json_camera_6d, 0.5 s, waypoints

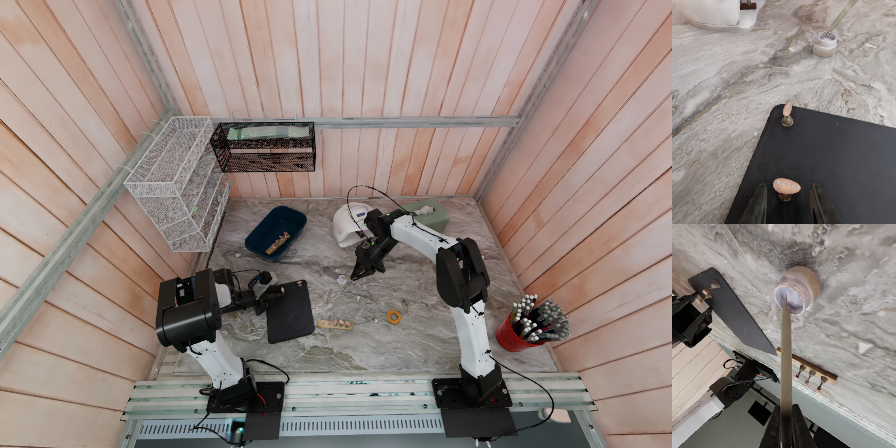R 59 169 867, -61 74 28, 79 55 26, 7. L -190 229 909, 80 -5 60, 48 67 -57, 29. Camera 871, 0 -64 -77
{"right": {"position": [0.059, 0.169, 0.867], "rotation": [-0.041, -0.384, 0.923, 0.793, 0.549, 0.263], "gripper": 0.007}, "left": {"position": [-0.190, 0.229, 0.909], "rotation": [0.371, -0.742, -0.558, 0.476, 0.668, -0.572], "gripper": 0.029}}

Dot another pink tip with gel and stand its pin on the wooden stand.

{"right": {"position": [0.060, 0.174, 0.870], "rotation": [-0.038, -0.372, 0.927, 0.796, 0.550, 0.253], "gripper": 0.000}, "left": {"position": [-0.188, 0.232, 0.918], "rotation": [0.391, -0.742, -0.544, 0.480, 0.669, -0.568], "gripper": 0.029}}
